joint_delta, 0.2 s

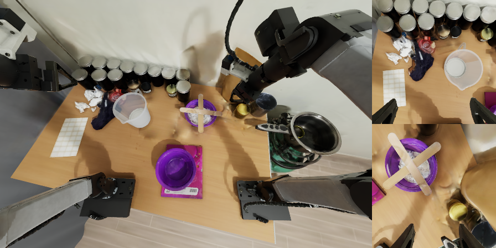R joints 18 94 92 -73 -7 -33, 326 -180 214, 22 20 -95, 79 -61 5, 58. L joints 12 75 96 -81 5 12, 277 351 325, 51 1 -86, -3 -100 -3, 93. Camera 57 -2 572, 38 1 -92, 2 -100 0

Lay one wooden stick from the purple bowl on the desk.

R535547515516473431491
